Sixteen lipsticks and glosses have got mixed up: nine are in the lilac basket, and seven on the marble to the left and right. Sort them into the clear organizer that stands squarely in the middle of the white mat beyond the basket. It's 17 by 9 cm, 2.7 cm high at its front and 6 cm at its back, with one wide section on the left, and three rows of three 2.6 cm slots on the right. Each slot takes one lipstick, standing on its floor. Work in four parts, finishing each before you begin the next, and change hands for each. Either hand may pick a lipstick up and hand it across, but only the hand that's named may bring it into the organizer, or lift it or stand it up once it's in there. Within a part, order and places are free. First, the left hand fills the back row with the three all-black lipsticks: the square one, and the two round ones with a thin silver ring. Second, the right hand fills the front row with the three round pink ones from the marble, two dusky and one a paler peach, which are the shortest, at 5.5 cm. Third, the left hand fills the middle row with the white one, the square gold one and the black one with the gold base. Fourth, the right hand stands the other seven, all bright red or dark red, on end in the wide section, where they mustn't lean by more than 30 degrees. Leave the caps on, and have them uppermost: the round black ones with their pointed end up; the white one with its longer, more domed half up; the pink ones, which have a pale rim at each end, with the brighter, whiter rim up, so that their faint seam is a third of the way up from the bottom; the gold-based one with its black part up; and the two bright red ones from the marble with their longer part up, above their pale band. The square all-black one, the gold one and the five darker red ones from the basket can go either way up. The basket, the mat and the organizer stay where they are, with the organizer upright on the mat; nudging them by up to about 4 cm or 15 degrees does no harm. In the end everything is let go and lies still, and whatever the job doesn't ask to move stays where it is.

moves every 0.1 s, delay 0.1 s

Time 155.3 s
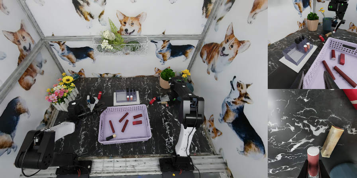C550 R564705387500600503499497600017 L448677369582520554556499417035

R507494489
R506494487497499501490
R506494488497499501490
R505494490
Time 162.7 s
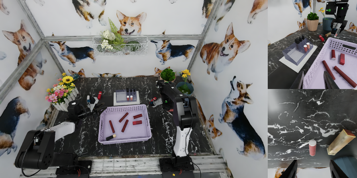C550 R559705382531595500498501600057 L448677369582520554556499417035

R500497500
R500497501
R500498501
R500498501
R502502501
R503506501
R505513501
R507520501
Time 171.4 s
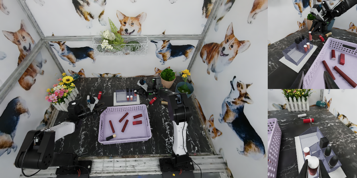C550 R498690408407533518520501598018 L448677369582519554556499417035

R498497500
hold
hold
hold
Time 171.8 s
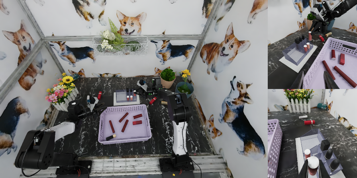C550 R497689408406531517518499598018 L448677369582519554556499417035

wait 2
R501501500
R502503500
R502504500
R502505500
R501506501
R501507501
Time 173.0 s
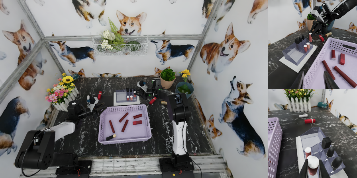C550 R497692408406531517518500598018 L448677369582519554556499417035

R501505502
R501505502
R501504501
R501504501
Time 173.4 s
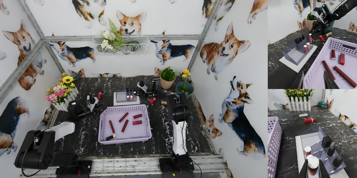C550 R497693408406531517518500598018 L448677369582519554556499417035

R501502501
R501502502
R501502502
R501501502
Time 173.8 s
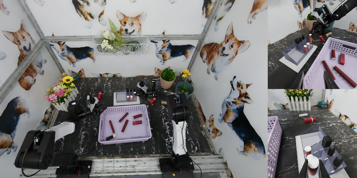C550 R497693408406531517518500598018 L448677369582519554556499417035

hold
R501499502
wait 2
R501501501
R500502501
R500504502
R500505501
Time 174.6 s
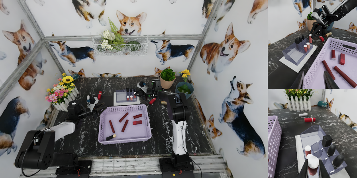C550 R497694408406531517518500598018 L448677369582519554556499417035

R500506501
R500505501
R500506501
R501507500
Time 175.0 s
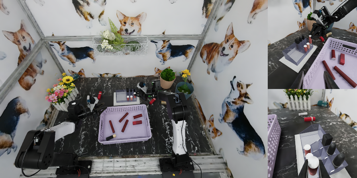C550 R497696408406531517518500598018 L448677369582519554556499417035

R501508500
R501509499
R500510499
R500511498
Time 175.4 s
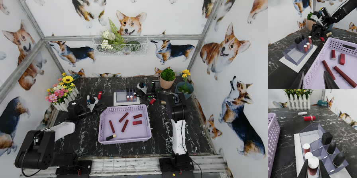C550 R497697408406531517518500598018 L448677369582519554556499417035

R500512499
R501512498
R501510499
R501509498
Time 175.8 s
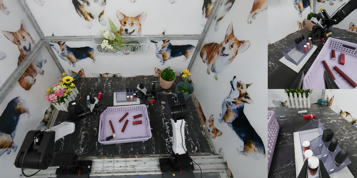C550 R497700408406531517518500598018 L448677369582519554556499417035

R500508499
R500509499
R500509499
R501509498
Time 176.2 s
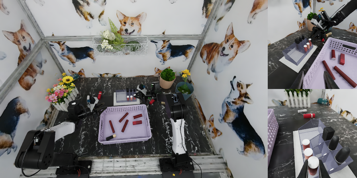C550 R497702408406531517518500598018 L448677369582519554556499417035

R501508498
R501506498
R500504499
R501503498
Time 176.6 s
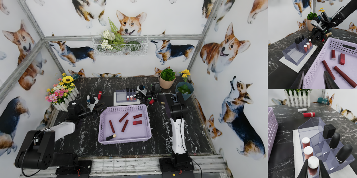C550 R497703408406531517518500598018 L448677369582519554556499417035

R501503498
R501503499
hold
hold
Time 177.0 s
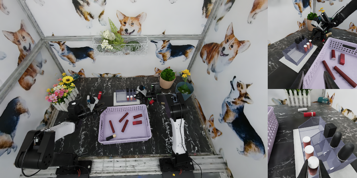C550 R497704408406531517518500598018 L448677369582519554556499417035

hold
R500501500500500500514
R500501500500500500508
R500501500500500500505
hold
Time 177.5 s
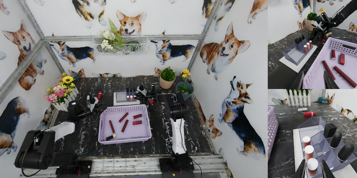C550 R497704408406531517518499598027 L448677369582519554556499417035

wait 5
R500498500
R500497500
R500493500
R500489500
R500478499
R499467498
R492454484
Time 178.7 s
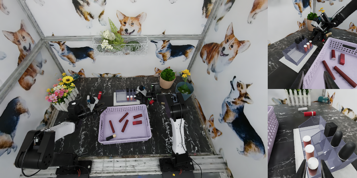C550 R497705407407531517518501598025 L448677369582519554556499417035

R486440471
R481445461503498499500
R477456458502496498500
R480472462500496496500
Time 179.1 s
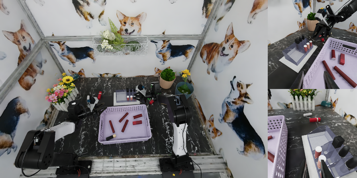C550 R493692399406531515516499599025 L448677369582519554556499417035

R484486460497495493500
R485489459497494491500
R485488458499492491500
R485488455499491490500
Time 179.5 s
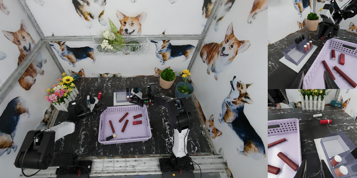C550 R487689387407537508509501600025 L448677369582519554556499417035

R485491454499490490500
R487493454499490489500
R487496453499490489500
R487498453499490489500
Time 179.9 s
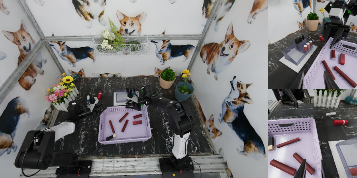C550 R480688374411545497497501600025 L448677369582519554556499417035

R488498454499491489500
R488500454499490489500
R489501455499490489500
R490501456499491490500
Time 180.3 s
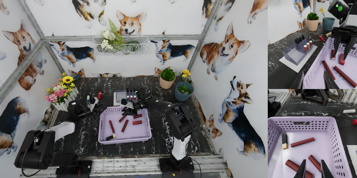C550 R474691360417554486486504599025 L448677369582519554556499417035

R490503457500491490500
R490504457500491490500
R490505459500491490500
R496501472500494493500
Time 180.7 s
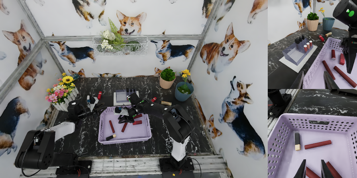C550 R469694347425561476475507596025 L448677369582519554556499417035

R498504478500495493500
R499507482500495494500
R498509482500495494500
R497510482499495494500
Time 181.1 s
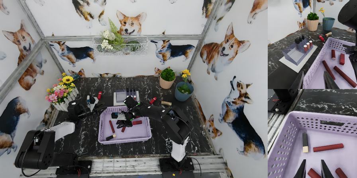C550 R467697340430565471469509595025 L448677369582519554556499417035

R499509486499496495500
R501508491499497495500
R501507493500498496500
R501507494499497496500
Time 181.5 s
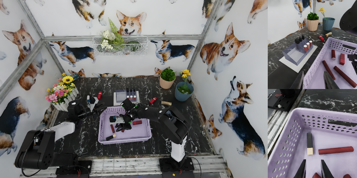C550 R466700336434568468466510593025 L448677369582519554556499417035

R500507494499497497500
R500507494499497497500
R499505495500497497500
R499501496500498498500
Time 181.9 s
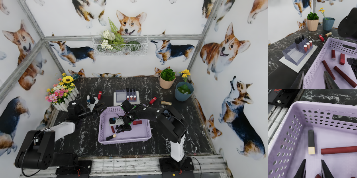C550 R466704335437569466464512592025 L448677369582519554556499417035

R499498497
R499495498
R499495498
R499495498
R499495498
R499495499
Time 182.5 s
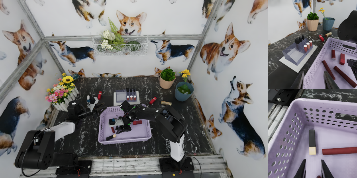C550 R466705335438570465463513592025 L448677369582519554556499417035

R500496499
R501497500
R501498500
R500498500
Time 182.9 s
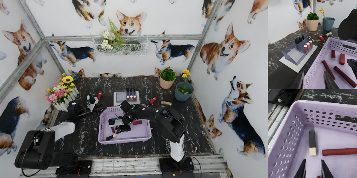C550 R466704334438570465463513592025 L448677369582519554556499417035

R499497500
R499497501
R499497501
R499497501
R500498500
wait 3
R499502499
R497505497
R494512495
R492517494
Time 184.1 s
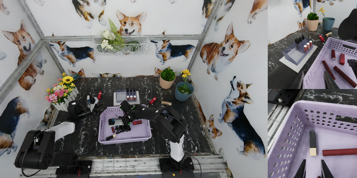C550 R465704334438570465462512592025 L448677369582519554556499417035

R492523495
R493526496
R496525498
R497525497498501498500
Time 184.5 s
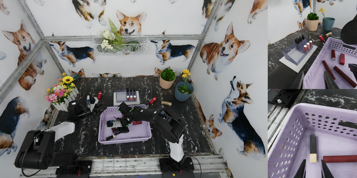C550 R462706332437570466461510591025 L448677369582519554556499417035

R498524497498501498500
R498524497498501498500
R499524497497501497500
R499524497497501497500
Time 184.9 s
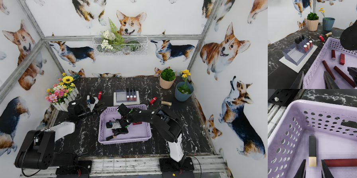C550 R461709332437570466461509591025 L448677369582519554556499417035

R499522497497501498500
R499521497497501498500
R500519497498501498500
R501519496497501497500
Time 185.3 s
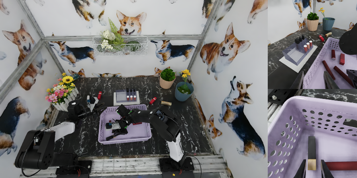C550 R460711332437569466460509591025 L448677369582519554556499417035

R502518496497501497500
R502518497497502497500
R503517498497502497500
R503517497497501497500
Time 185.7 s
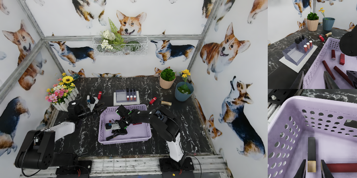C550 R459711331437569466460509591025 L448677369582519554556499417035

R503517497497501497500
R503517497497501497500
R504514497497501497500
R502508498
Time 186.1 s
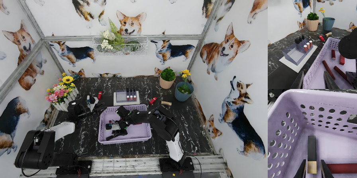C550 R460714331438570465461511591025 L448677369582519554556499417035

hold
hold
R500500500500500500483
R500500500500500500483
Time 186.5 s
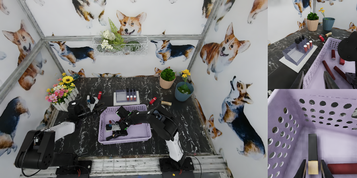C550 R460716331438570465462512592021 L448677369582519554556499417035

R500500500500500500492
R500500500500500500493
R500500500500500500493
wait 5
R502497501
R504494503
R507486505
R511478506
R512464509500503505490 L503499500498499499500
R513450512500506510490 L507499500496497498500
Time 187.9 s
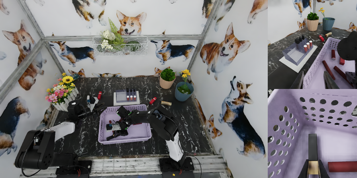C550 R461716331439570464462513592016 L448677369582519554556499417035

R509444512501507514490 L508498500495496497500
R510444514500507516490 L510497500493494496500
R511448518499508518490 L510496500491492494500
R512453520498508518490 L509497500490492494500
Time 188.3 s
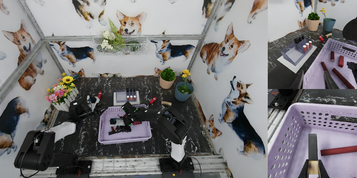C550 R466703336430566471469510595016 L450677369581520556558493419035

R514456525499508519490 L509498501489490493500
R514456528500507520490 L510498502488489492500
R514459529500507520490 L510499501487489492500
R516462531501507520490 L509498502487488492500
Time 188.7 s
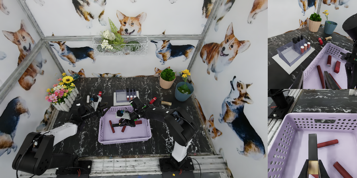C550 R472695345419555478480509598016 L454676369578521559562482424035

R517464532501506521490 L509498503486487492500
R516466532502506520490 L509499502486487492500
R517467534503506521490 L509498503486487492500
R517471534503506520490 L508496505486486492500
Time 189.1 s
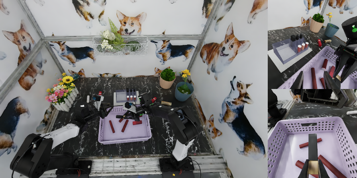C550 R479690356410542487490508599016 L459676368574523563567468433035

R517474533503505519490 L508494506488487492500
R519478535502506519490 L510491506487486491500
R520479535502506519490 L512490506485485490500
R514480525503503515490 L509491505488487492500
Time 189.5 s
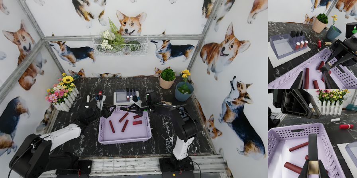C550 R485687368404528497499508600016 L463676368570527567570455445035

R512478521504502514490 L508491506488486491500
R510476519504502513490 L509493506486485490500
R508480513504501510490 L514492505484484489500
R506485508503500507490 L516492505483483488500
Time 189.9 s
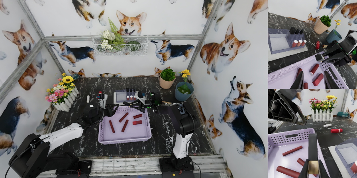C550 R489684375401517503504508600016 L468674368565530570570442459035

R503487503504499505490 L514496506482482489500
R502490500504498503490 L510501505482483491500
R502493500503499502490 L506504505484485493500
R502494500502499502490 L504504505486487494500
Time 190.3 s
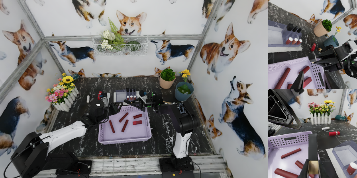C550 R490682376401513503504507600016 L474671368560533573567429477035

R502494501 L505503504488488495500
R502496501 L506503503489490495500
R501498500 L505502502492492497500
L504502503492492497500
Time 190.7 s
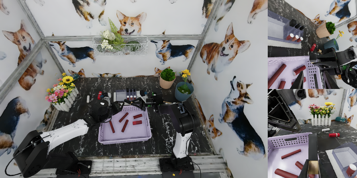C550 R490681377401511503503506600016 L476671369556538574564424491035

L506501503492492497500
L505501502494493498500
L502501502496495499500
L499502502498496500500
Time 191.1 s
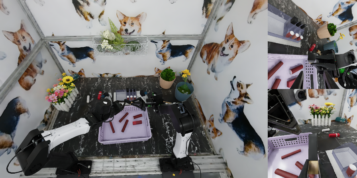C550 R490680376401511503503506600016 L478671369553541574562421499035

L499501503499497500500
L500500503
L500500502
L501500502
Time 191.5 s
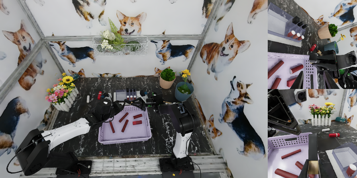C550 R490681376401511503503506600016 L477671369552542574561421501035

hold
hold
hold
hold
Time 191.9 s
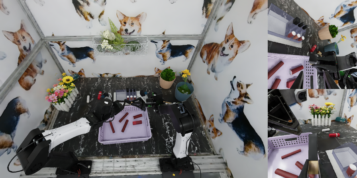C550 R490681376401511503503506600016 L477671369551542575562421502035

hold
L501501503
L501502506
L504505510501501501500
L506505512502502501500
L508504513504503500500
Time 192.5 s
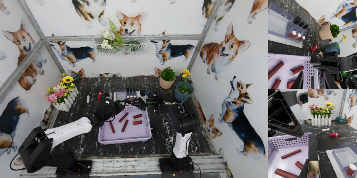C550 R490681376401511503503506600016 L479673370550543575563422503035

L508500513505503499500
L505496511505503498500
L505494510505503498500
L505493510505503498500
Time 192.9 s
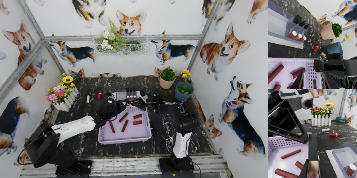C550 R490681376401511503503506600016 L480676373551543574564423502035

L505494509504502499500
L504496508503502499500
L504497508503502499500
L503497508504502499500
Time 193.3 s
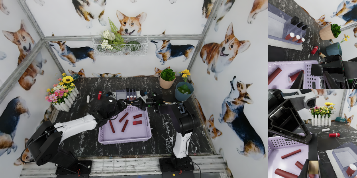C550 R490681376401511503503506600016 L482676375551542575563423500035

L503498507503502499500
L502496506503502499500
L501495506503502499500
L501494505503502499500
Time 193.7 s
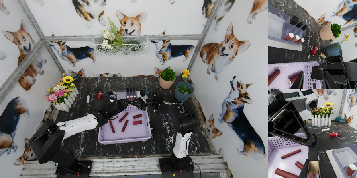C550 R490681376401511503503506600016 L483677376552542575563423499035

L500495504503502499500
L500496504503502499500
L500496503503502499500
L500498503
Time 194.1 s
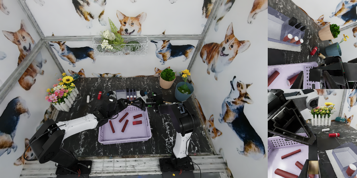C550 R490681376401511503503506600016 L483676377552540575563422498035

hold
hold
L499502499
L499503499
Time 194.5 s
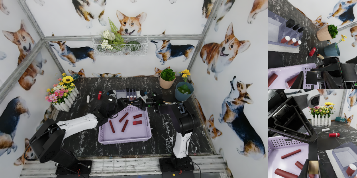C550 R490681376401511503503506600016 L483675378554538575562422495035

L499503499
L498503499
L498503499
L499503499
L499503499
L499502499
L499502499
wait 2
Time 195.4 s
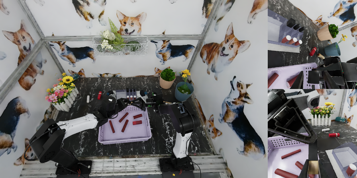C550 R490681376401511503503506600016 L483676377554539575563422496035

hold
L500499500500500500473
L500499500500500500473
L500499500500500500487
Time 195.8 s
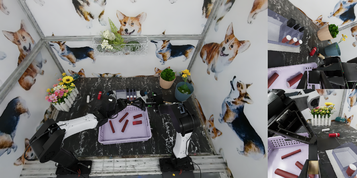C550 R490681376401511503503506600016 L483676377554539575563422496019

L500499500500500500493
L500499500500500500493
L500499500500500500493
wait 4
R500500501500500500517
R500500500501500500517
